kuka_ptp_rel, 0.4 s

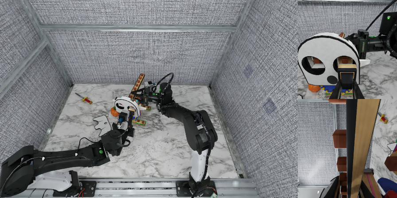R joints 22 111 72 40 -57 91, 420 19 250, 18 98 0, -1 1 -100, 27. L joints -63 75 36 34 -48 -1, 275 31 249, 96 -27 -6, -27 -96 -5, 18. Camera -128 -60 869, 64 -1 -77, 0 -100 1

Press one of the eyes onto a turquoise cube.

R: GRIP(0.0)
L: PTP_REL {A1 0.08, A2 -0.09, A3 -0.01, A4 0.00, A5 0.09, A6 0.01}
L: GRIP(0.0)
